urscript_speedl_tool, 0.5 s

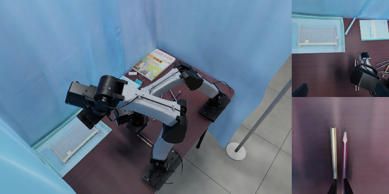R -49 968 517, 0 100 -1, 66 1 75, 11. L -190 668 443, -30 85 43, 66 -14 74, 95. Camera 1005, -1 80 60, 100 1 0

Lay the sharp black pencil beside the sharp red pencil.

speedl(in_tool([0.012, 0.140, -0.069, 0.01, -0.05, 0.24]), a=5) # right
rq_move(168) # right
speedl(in_tool([0.000, 0.000, 0.000, 0.00, 0.00, 0.00]), a=5) # left
rq_move(0) # left
